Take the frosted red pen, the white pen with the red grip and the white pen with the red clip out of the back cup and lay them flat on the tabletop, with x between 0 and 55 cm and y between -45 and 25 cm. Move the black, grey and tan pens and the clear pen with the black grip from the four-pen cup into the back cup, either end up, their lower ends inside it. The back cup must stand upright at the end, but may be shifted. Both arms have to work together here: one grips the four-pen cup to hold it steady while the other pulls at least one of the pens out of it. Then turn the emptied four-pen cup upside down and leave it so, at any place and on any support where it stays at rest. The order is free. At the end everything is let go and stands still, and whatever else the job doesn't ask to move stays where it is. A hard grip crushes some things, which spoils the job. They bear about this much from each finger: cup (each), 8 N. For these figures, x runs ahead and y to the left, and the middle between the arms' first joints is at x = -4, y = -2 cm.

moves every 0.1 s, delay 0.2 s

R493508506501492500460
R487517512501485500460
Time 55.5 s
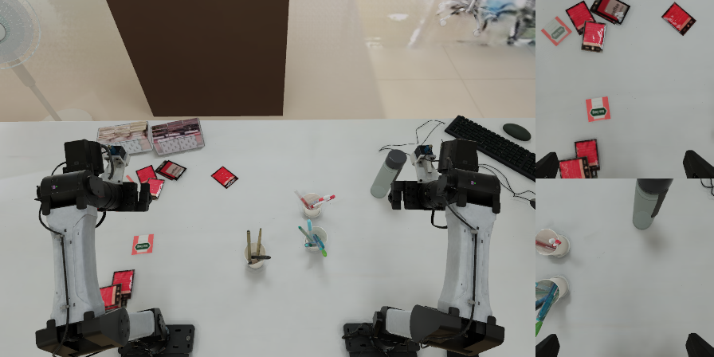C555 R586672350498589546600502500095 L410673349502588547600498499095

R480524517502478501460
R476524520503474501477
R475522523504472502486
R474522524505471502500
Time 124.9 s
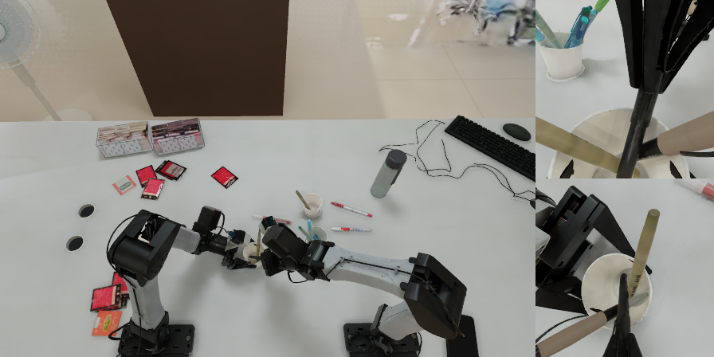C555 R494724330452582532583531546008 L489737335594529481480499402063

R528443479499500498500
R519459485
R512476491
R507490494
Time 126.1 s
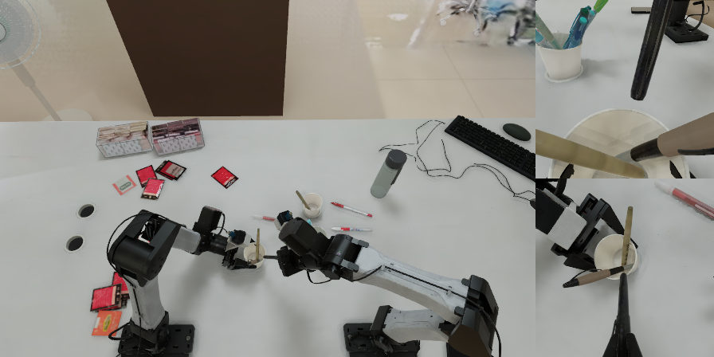C555 R504706324455584531585529545008 L489737335594529480480499402063

hold
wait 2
R510495509502501497500
R520490519504502493500
R528485528507502489500
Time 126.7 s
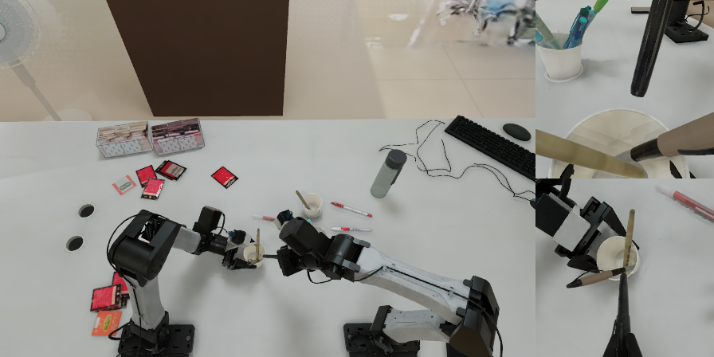C555 R504705324455584531584529545008 L489737335594529480480499402063

R525489524506502490500
R526494524506501488500
R529498526505501486500
R533495533506502485500
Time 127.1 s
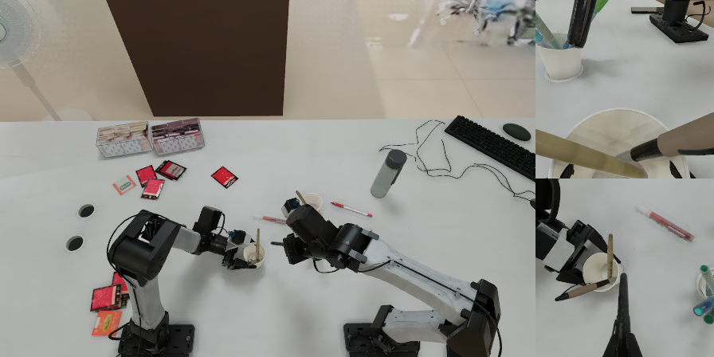C555 R510699331460584537587523543008 L489737335594529480480499402063

R524498526505501488500
R524505526504500487500
R526510529503501486500
R531510537504503484500
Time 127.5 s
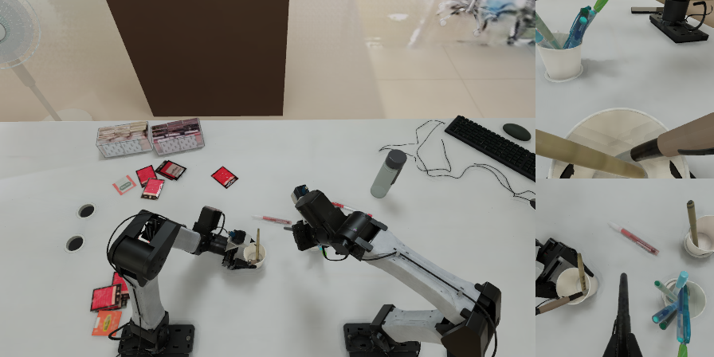C555 R517695339468584544590513541008 L489737335594529480480499402063

R523509528503501487500
R522511527504501488500
R523515530503501487500
R528519538504503486500
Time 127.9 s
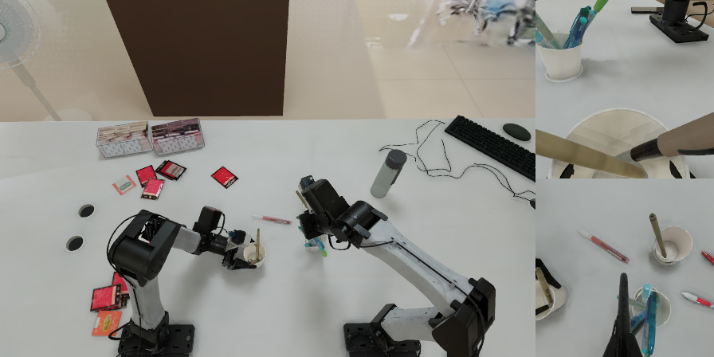C555 R525696348478585548593502538008 L489737335594529480480499402063

R520517531503502489500
R518516529503501490500
R518517528503501490500
R515521525502502492500
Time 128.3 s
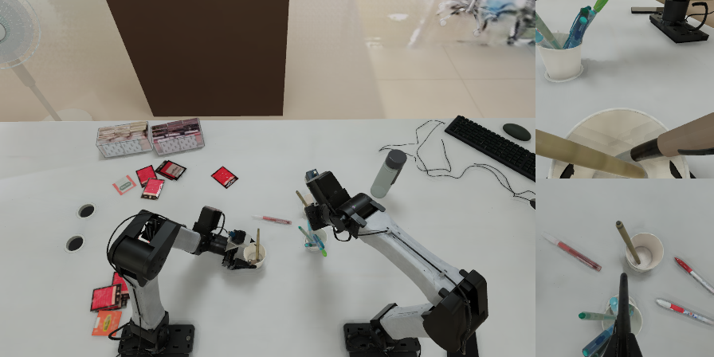C555 R531699356488585551594492534008 L489737335594529480480499402063

R510523519500501495500
R504532518
R502541521500499498500
R501548522
